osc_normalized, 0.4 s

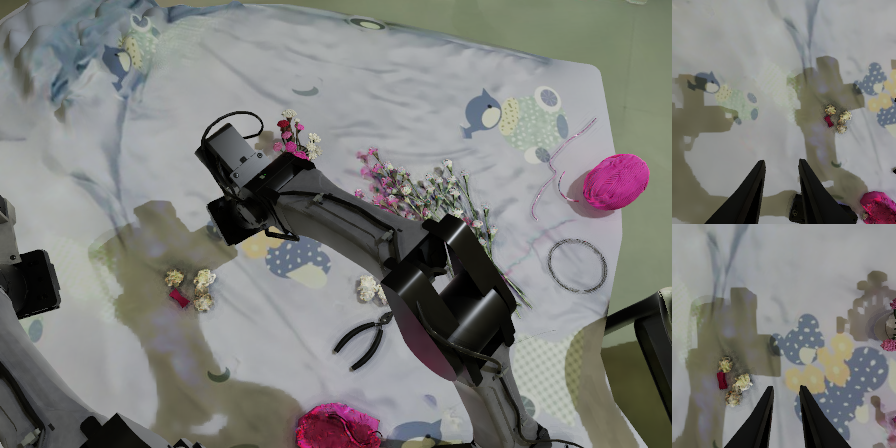R 378 150 87, 32 32 -89, 50 -86 -13, 29. L 239 383 202, 34 9 -94, 25 -97 0, 36. Camera -27 33 886, 43 -3 -90, -8 -100 0

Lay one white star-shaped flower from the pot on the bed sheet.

[0.393, -0.492, 0.140, 0.104, 0.144, -0.278, 0.37, 0.000, 0.000, 0.000, 0.000, 0.000, 0.000, 0.20]
